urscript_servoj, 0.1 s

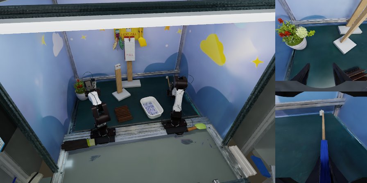R joints -15 104 30 45 -4 -2, 406 -397 42, 86 -16 -48, -19 -98 0, 18. L joints 18 54 45 -29 18 14, 300 345 211, 81 -7 -58, -8 -100 0, 59. Camera -795 143 1051, 77 -12 -62, -15 -99 0
servoj([-0.2633, 1.8205, 0.5150, 0.7895, -0.0703, -0.0425]) # right
rq_move(206) # right
servoj([0.3102, 0.9381, 0.7788, -0.5060, 0.3186, 0.2444]) # left
rq_move(93) # left

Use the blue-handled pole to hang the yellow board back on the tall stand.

servoj([-0.2757, 1.8777, 0.5001, 0.8914, -0.0672, -0.0382]) # right
rq_move(255) # right
